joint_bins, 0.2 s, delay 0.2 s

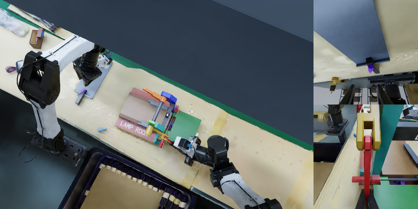R joints 44 102 37 32 -45 -25, 201 -24 78, -6 92 -38, 100 7 0, 5. L joints -2 115 86 -88 -10 17, 267 405 76, -44 20 -88, -38 -92 -1, 36. Camera 64 -26 1053, 24 12 -96, 45 -89 0

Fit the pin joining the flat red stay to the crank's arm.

128 128 128 128 128 128 0 128 127 127 129 128 129 98
